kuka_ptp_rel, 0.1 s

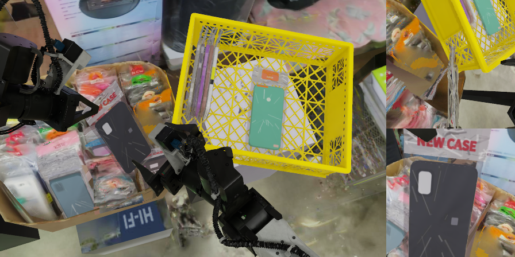R joints 38 61 28 11 -10 -4, 257 -69 170, 61 70 -37, 76 -65 0, 94. L joints -27 92 81 -44 34 -8, 318 46 209, 17 -71 -69, -54 -65 54, 1. Camera 51 -79 928, 30 -8 -95, -3 -100 8

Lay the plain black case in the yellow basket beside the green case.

R: PTP_REL {A1 0.02, A2 -0.12, A3 -0.10, A4 0.02, A5 -0.01, A6 -0.03}
R: GRIP(94.0)
L: PTP_REL {A1 0.03, A2 -0.02, A3 -0.01, A4 0.00, A5 0.06, A6 0.11}
L: GRIP(0.0)
